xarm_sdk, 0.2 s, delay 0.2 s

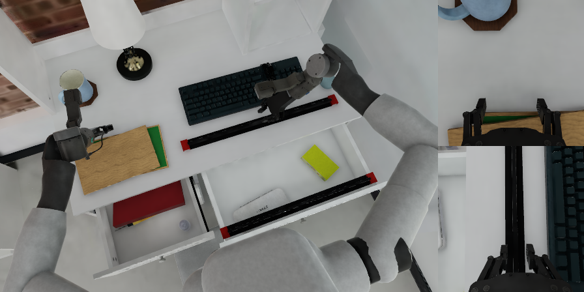R 456 -237 63, 1 56 -83, 100 -2 0, 27. L 601 291 41, 49 -5 -87, -10 -99 0, 72. Camera 105 44 1028, 30 -11 -95, -34 -94 0
right.set_servo_cartesian([455.9, -237.3, 63.0, 179.7, -33.8, 89.2])
right.set_gripper_position(321)
left.set_servo_cartesian([600.5, 291.0, 40.6, 179.9, -29.6, -5.8])
left.set_gripper_position(847)

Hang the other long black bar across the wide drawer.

right.set_servo_cartesian([455.2, -237.3, 39.1, 180.0, -33.6, 89.0])
right.set_gripper_position(325)
left.set_servo_cartesian([600.4, 290.9, 40.5, 179.9, -29.7, -5.9])
left.set_gripper_position(850)
